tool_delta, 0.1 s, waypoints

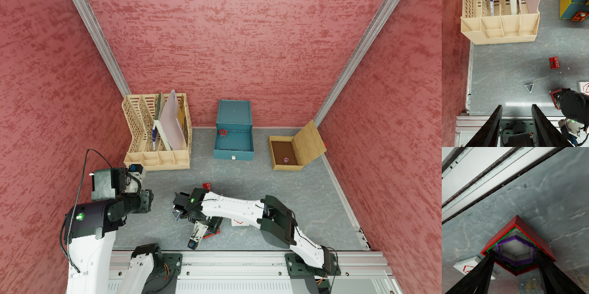R -44 767 185, 11 99 -5, -89 12 43, 64. L -263 565 224, 0 86 51, 100 0 1, 48. Camera 799, 1 78 63, 100 -1 0

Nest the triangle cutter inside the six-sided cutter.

R498494479500499500499 L500500500499499501501
